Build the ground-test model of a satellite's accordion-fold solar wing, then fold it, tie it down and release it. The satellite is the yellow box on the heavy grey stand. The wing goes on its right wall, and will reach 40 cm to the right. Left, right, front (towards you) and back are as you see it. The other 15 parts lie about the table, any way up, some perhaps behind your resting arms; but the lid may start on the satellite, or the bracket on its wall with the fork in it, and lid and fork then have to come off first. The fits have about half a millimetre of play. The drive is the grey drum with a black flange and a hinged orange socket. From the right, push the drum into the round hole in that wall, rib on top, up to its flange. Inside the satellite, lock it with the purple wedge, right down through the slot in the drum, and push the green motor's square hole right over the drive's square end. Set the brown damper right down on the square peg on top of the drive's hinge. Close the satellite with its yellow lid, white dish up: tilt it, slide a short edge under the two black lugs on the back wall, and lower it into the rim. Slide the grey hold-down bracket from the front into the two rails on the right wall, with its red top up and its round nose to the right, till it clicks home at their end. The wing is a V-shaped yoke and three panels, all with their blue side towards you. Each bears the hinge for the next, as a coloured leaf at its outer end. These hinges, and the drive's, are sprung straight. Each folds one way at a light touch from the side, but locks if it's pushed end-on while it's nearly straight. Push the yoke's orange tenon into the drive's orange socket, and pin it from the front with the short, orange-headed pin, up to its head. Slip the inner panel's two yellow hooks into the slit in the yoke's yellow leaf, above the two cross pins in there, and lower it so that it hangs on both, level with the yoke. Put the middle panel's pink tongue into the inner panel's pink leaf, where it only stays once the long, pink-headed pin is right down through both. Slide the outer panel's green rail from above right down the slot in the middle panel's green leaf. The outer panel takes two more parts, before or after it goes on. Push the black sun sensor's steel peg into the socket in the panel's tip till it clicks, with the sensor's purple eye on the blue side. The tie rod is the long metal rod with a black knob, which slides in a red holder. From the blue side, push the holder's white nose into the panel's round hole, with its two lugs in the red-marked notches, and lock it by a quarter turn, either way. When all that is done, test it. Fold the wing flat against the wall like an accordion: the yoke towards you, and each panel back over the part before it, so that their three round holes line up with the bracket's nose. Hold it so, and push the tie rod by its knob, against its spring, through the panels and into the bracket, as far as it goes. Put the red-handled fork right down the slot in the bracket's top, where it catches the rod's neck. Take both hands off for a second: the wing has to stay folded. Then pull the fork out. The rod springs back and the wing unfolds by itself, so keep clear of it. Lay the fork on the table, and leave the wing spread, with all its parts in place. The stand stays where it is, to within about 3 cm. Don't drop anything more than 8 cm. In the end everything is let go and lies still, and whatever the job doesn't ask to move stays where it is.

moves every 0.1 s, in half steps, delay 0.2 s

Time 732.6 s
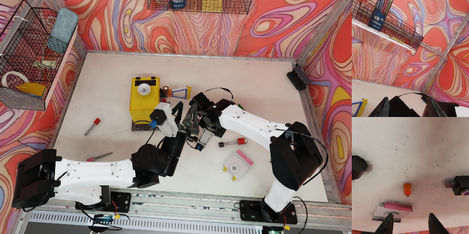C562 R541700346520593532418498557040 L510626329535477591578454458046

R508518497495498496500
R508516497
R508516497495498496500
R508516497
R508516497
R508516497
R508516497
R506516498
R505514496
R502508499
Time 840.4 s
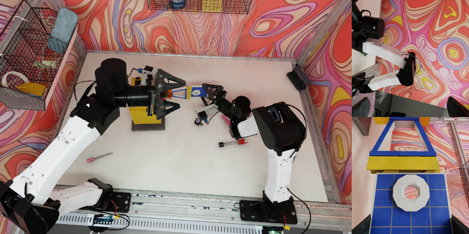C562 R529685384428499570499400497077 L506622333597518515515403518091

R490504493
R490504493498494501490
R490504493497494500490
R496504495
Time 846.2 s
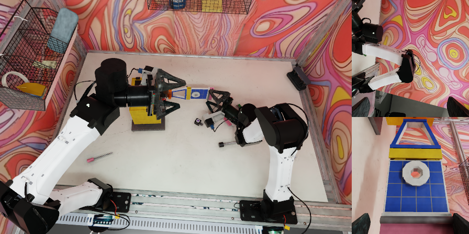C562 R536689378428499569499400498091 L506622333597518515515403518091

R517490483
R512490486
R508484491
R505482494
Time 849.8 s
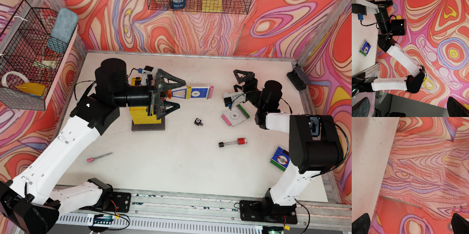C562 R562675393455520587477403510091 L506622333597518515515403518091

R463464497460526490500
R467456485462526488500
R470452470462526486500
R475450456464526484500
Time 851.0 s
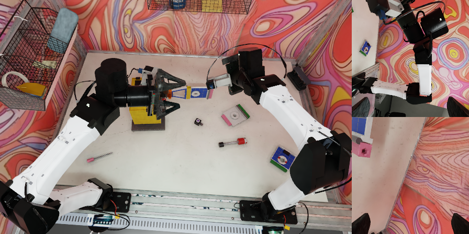C562 R551661386485565574469426559091 L506622333597518515515403518091

R538602457441492477500
R537594453442490478500
R538590444439488481500
R537588438438486483500
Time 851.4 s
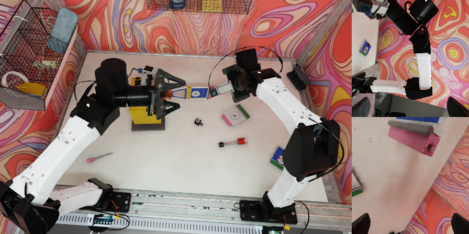C562 R558676383493584554462447576091 L506622333597518515515403518091

R532584432435486486500
R530576426437486489500
R519558439450488492500
R517550438454490494500
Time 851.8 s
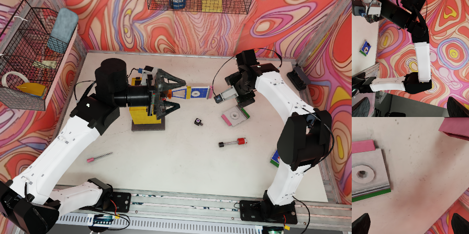C562 R564687377499595532458470586091 L506622333597518515515403518091

R514542442455490496500
R512540446458490496500
R510536453463492497500
R506536458469492498500
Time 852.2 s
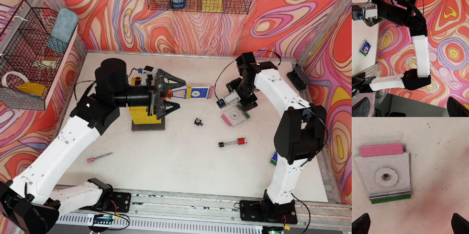C562 R567692372501599517455485588091 L506622333597518515515403518091

R502534466476492501500
R501534472478492501500
R503538473480492500500
R501542472477494499500
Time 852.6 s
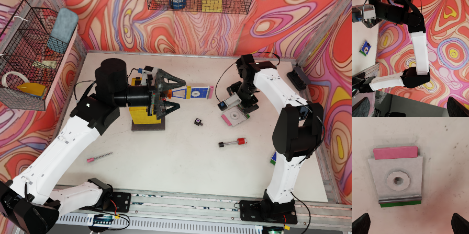C562 R568695369501600510455492589091 L506622333597518515515403518091

R501546472477494499500
R501546472477494499500
R501538472480494500500
R500532473483494500500
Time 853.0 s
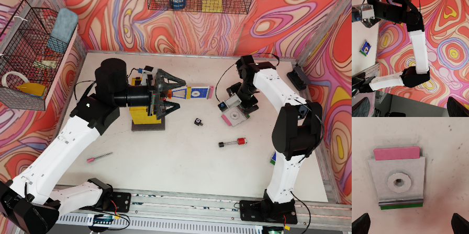C562 R568697369501600508454494589091 L506622333597518515515403518091

R500530473483494500500
R499528476483494500500
R499524476483494500500
R499524476483494500500
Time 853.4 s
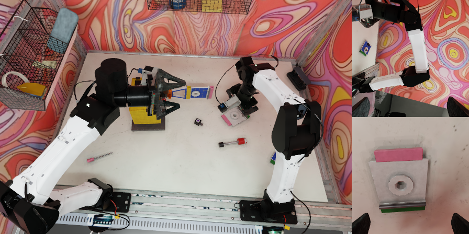C562 R568698369501600507454494589091 L506622333597518515515403518091

R499524476483494500500
R499524476483494500500
R499524476483494500500
R499522476484494499500
R500514480487496499500
R501504487493498500500
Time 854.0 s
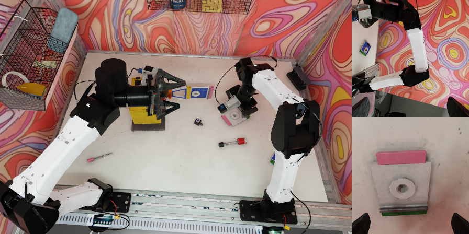C562 R568700368501600504453497588091 L506622333597518515515403518091

R500500490
R500500493
R501500494
R501500494
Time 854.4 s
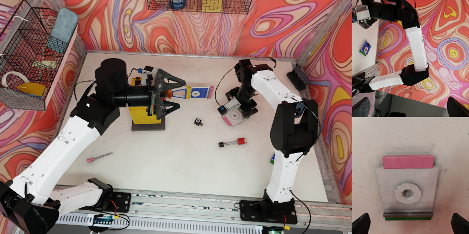C562 R568701366501600501452500588091 L506622333597518515515403518091

R501500494
R501500494
R501500494
R501500494
R501500494
R501500494
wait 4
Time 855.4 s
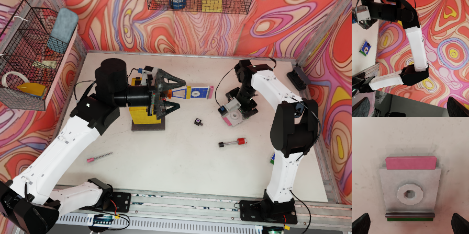C562 R568701365501600500452501588091 L506622333597518515515403518091

R500512500
R500526500
R500538500
R500542503
R500534507
R500526510
R499522508
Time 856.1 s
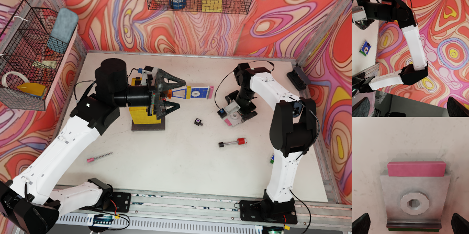C562 R569706364501600497452503588091 L506622333597518515515403518091

R499522508
R499524506
R499524506
R498522504
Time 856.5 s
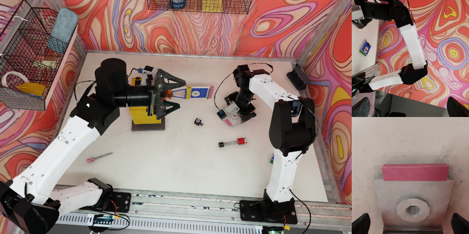C562 R569708365501600498452502588091 L506622333597518515515403518091

R499520506
R498514507
R498512504
R498508504
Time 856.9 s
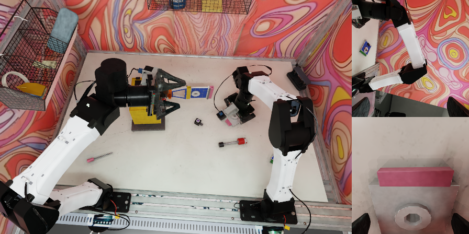C562 R569711365501600498452502588091 L506622333597518515515403518091

R500508503
R500508503
R498508501
R498508501
R498508501
R500506503
R500506503
R498506501
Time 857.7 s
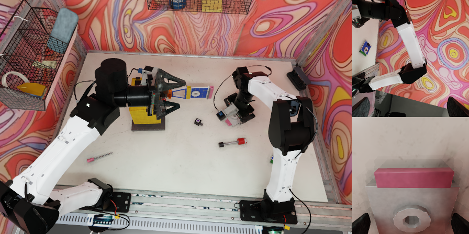C562 R569711365501600499452502588091 L506622333597518515515403518091

R498506501
R498506501
R498504501
R498504501
R498504501
R498504501
R498504501
R498504501
hold
R500502500500500500460
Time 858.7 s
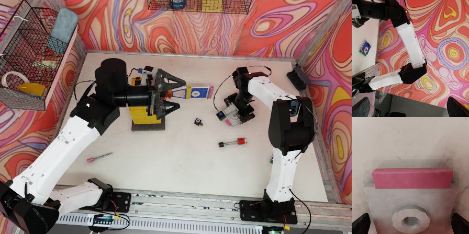C562 R569712365501600499452501588091 L506622333597518515515403518091

R500502500500500500460
R500500500500500500460
R500500500500500500460
R500500500500500500460
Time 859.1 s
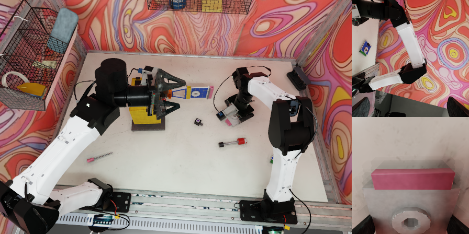C562 R569712365501600499452501588077 L506622333597518515515403518091

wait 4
R499486498 L488488504510500500500
R499472496 L476474508520500500500
R484454492498500504490 L458456506536502501500
R468436487498502507490 L447440499546504501500
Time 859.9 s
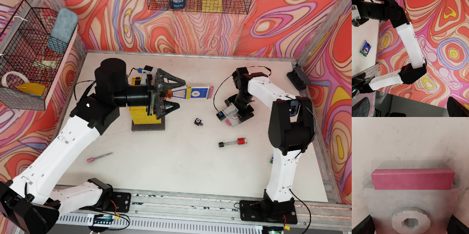C562 R569712365501600499452501588077 L505622334597518516515403517091

R443426483496506515490 L449444488547508503500
R425422479498510521490 L456452478545510504500
R418424473498510524490 L467466475538510504500
R416422467497512527490 L475486476534510505500
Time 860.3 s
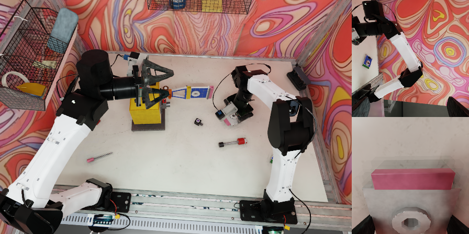C562 R565709364498600496453503588077 L497614337597514522515401497091

R415418468497514527490 L482500479534508505500
R412418468497516530490 L483508480535508504500
R408416463494516529490 L487526482535506504500
R409416460493518530490 L489534486538504504500
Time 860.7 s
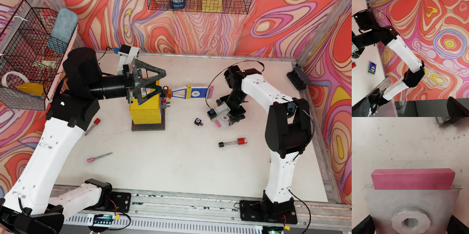C562 R554705359487599491456503590077 L493611336597512522517404479091

R410416459491518529490 L493536488540502503500
R412412455490516530490 L493532490541502502500
R414410451487516529490 L491532492544500502500
R415410448487516529490 L491530492544500502500
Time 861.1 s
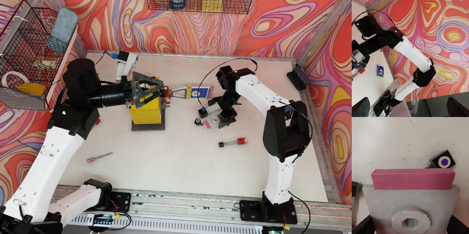C562 R541699353476596485461504592077 L491617333597510523518408464091

R418408446484516529490 L491532492544500502500
R420406442484514529490 L490530490544500502500
R422406441481514529490 L490532490544500502500
R424404437480514527490 L491536487545498504500
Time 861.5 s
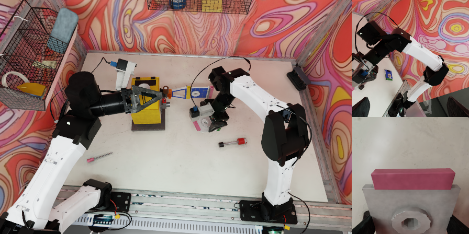C562 R530693346465591479466509594077 L490623332597507525520416449091

R425402436479514528490 L491540484548498504500
R436408443481512524490 L493534488542498504500
R442408446481512524490 L500548497545498504500
R445410446481510521490 L509562506548498504500
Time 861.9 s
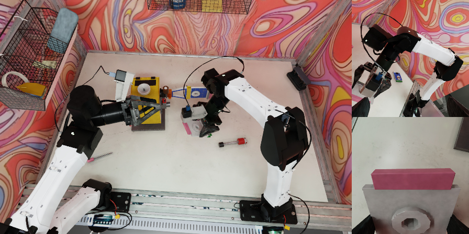C562 R520687337456585471469516594077 L488630329596504526521428434091

R458418456487508519490 L509556506540498503500
R463420460489506518490 L518554507537498503500
R467422462490506517490 L524552509538498502500
R472428469492506516490 L523550508533498501500
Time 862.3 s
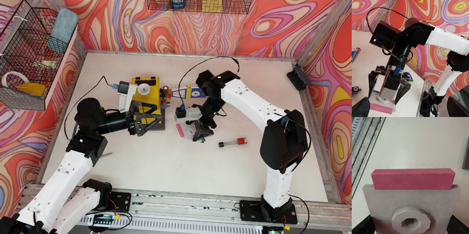C562 R514682331450579464472524593077 L489640329596502527523440423091

R477434475496504515490 L522558506533496501500
R483440483499504513490 L522560499536494501500
R486444488502502513490 L518544494533496501500
R489446488504502512490 L516546488533494501500
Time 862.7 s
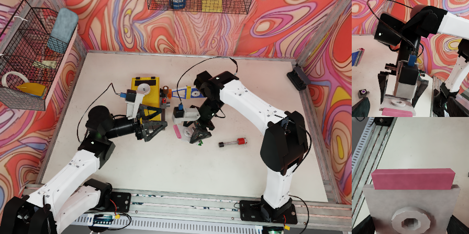C562 R511679328447576461473529592077 L492651330596501527524450417091

R489446488504502512490 L512540486533494498500
R490448490506502511490 L511540482529494499500
R490448490506500511490 L509534481526494498500
R490450490506500511490 L509518481528494497500
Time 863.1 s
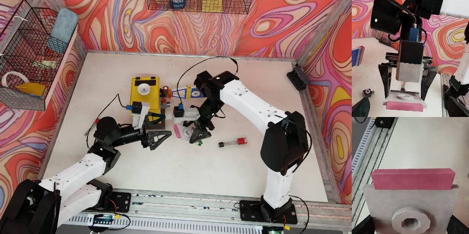C562 R511679328447575461474529592077 L495661328596499527525460412091

R490450490506500511490 L507518480526496498500
R490450490506500511490 L507518482522496499500
R490450490506500511490 L503512488516496498500
R490452490506500511490 L508506494512496499500
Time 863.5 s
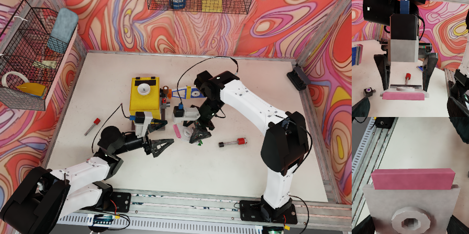C562 R511679328446575461474529592077 L496666325596496528526469409091

R491456492504500509490 L510502497509496498500
R492468493502500506490 L516504498507498500500
R495484496 L517506500
R495490496 L518504501
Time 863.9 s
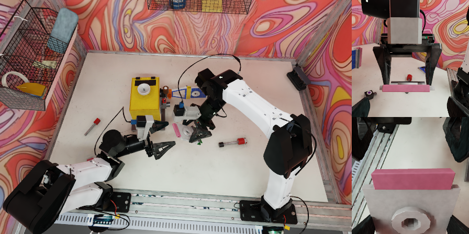C562 R510674327444574463473526593077 L498667324596494529526474407091

R496490498 L514500502
R496490498 L510496503
R494490499 L506494505
R494490499 L505494504
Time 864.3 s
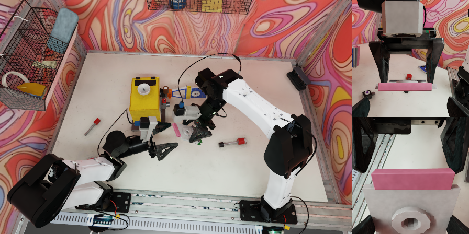C562 R510674327444574463473526593077 L500668324596495529527474407091

R494490499 L504494502
R494490499 L506496501
R494490499 L506496501
R496492498 L506496501
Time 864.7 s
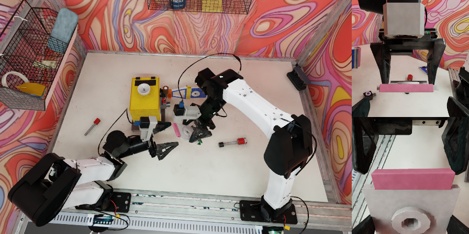C562 R510674327444574463473526593077 L500668324595494529527474407091

R496494498 L506496501
R497496500 L504496499
R497496500 L503496500
R497494500
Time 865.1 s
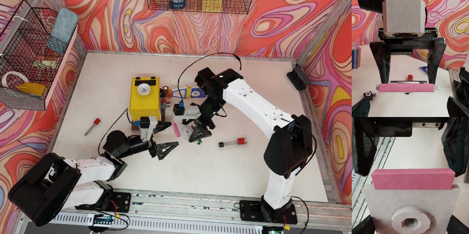C562 R510673327444574463473526593077 L500668324595494529527475407091

R497494500
R497496500
R497496500
R497496500
R497496500
R497496500
R497496500
R497496500 L510500503
L520500507
L524500509
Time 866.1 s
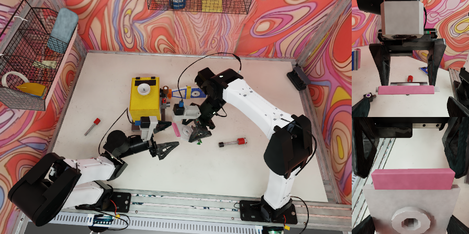C562 R510673326444574463473526593077 L501667324595494529527475407091

L521502512
L514498509
L514500509
L515498507
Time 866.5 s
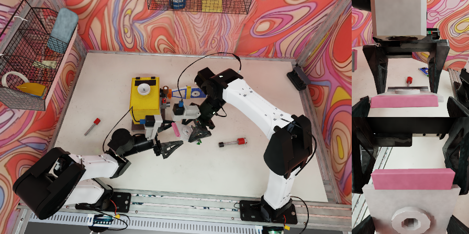C562 R509673326443573463473526593077 L504667325596494529526475407091

L512500506
L509500506
L509500506
L508502504
